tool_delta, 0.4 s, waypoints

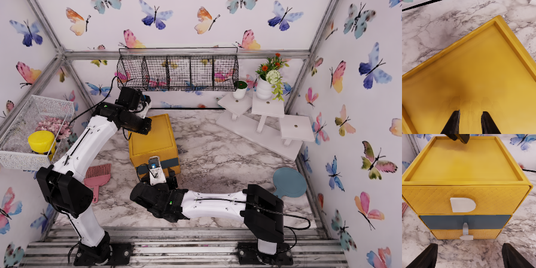R -160 691 360, -23 41 89, 97 -1 25, 68. L -230 640 542, 16 86 49, 95 0 -31, 21. Camera 893, 0 78 62, 100 0 0

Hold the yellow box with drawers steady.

R513488554502494499499 L490475511504504494499
